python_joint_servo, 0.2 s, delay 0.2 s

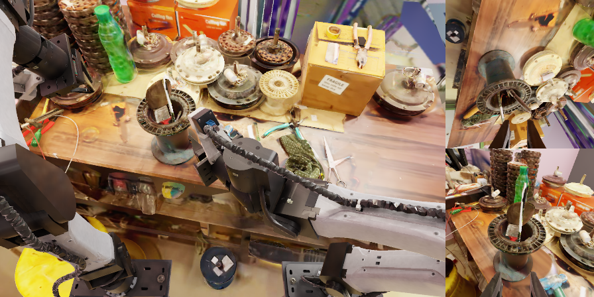R joints 64 64 33 17 27 -1, 229 60 226, 79 58 -22, 61 -78 13, 29. L joints 19 90 105 -87 18 -89, 311 284 281, 38 -19 -91, 90 30 31, 18. Camera -102 11 686, 55 0 -84, 1 -100 1
right.servo_j([1.112, 1.110, 0.578, 0.288, 0.463, -0.025])
right.gripper.move(0.029)
left.servo_j([0.336, 1.566, 1.832, -1.523, 0.314, -1.552])
left.gripper.move(0.018)

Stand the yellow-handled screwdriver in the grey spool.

right.servo_j([1.114, 1.064, 0.613, 0.170, 0.477, 0.005])
right.gripper.move(0.030)
